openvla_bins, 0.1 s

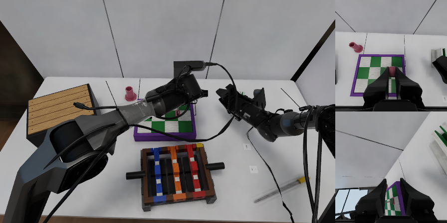R 199 -60 704, -44 -47 76, 42 65 64, 35. L 40 -56 656, 0 -1 100, 100 -1 0, 13. Camera 637, 0 -61 -79

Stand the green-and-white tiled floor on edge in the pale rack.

123 132 125 129 122 125 92 128 128 128 128 128 128 0
